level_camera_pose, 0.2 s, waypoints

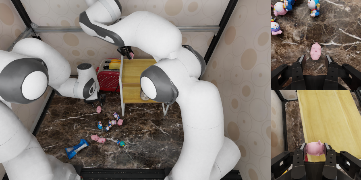R -28 508 687, 49 87 -10, -19 0 -98, 38. L -249 818 562, 0 100 -1, -99 0 -17, 43. Camera 892, 0 77 64, 100 0 0
R493627422549587490481500402038 L438704391500600499401500483043

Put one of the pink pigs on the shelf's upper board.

R494627422550586490481499402000
